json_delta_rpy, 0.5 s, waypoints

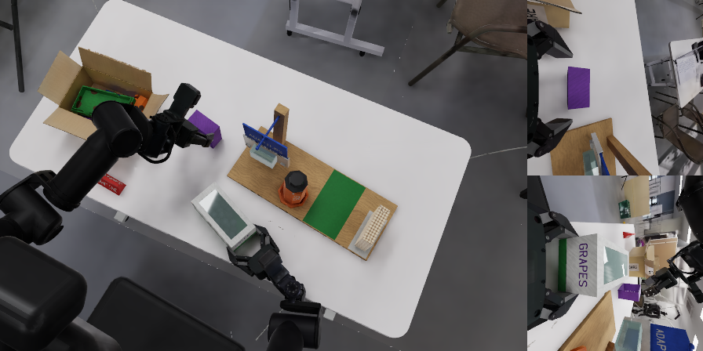R 381 -137 14, 30 91 -27, 95 -31 1, 81. L 569 99 106, 57 -9 -82, -15 -99 1, 96. Camera 188 -314 1340, 27 15 -95, 49 -87 0

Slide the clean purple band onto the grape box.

{"right": {"position": {"x": 0.1, "y": 0.0, "z": 0.0}, "rotation": {"roll": 0.0, "pitch": 0.2, "yaw": 0.0}, "grip": 0.38}, "left": {"position": {"x": 27.6, "y": -4.2, "z": -40.6}, "rotation": {"roll": 0.2, "pitch": 0.0, "yaw": 0.0}, "grip": 0.91}}
